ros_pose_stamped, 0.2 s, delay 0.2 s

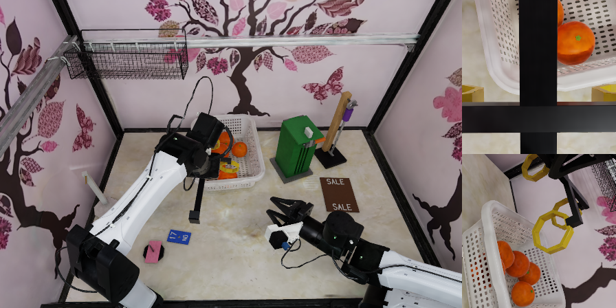R 217 -39 238, 66 74 -11, 38 -20 90, 40. L 334 151 261, 50 -3 -86, -11 -99 -3, 16. Camera -139 77 873, 65 -1 -76, -2 -100 -1
right_pose: {position: {x: 0.2171, y: -0.0390, z: 0.2380}, orientation: {x: 0.410, y: 0.623, z: 0.659, w: 0.098}}
right_gripper: {position: 0.0404}
left_pose: {position: {x: 0.3338, y: 0.1509, z: 0.2605}, orientation: {x: -0.964, y: 0.057, z: -0.261, w: 0.001}}
left_gripper: {position: 0.0159}

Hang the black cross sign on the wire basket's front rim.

right_pose: {position: {x: 0.1740, y: 0.0084, z: 0.2576}, orientation: {x: 0.233, y: 0.679, z: 0.680, w: 0.145}}
left_pose: {position: {x: 0.2730, y: 0.1124, z: 0.2856}, orientation: {x: -0.955, y: 0.126, z: -0.267, w: -0.035}}
left_gripper: {position: 0.0000}
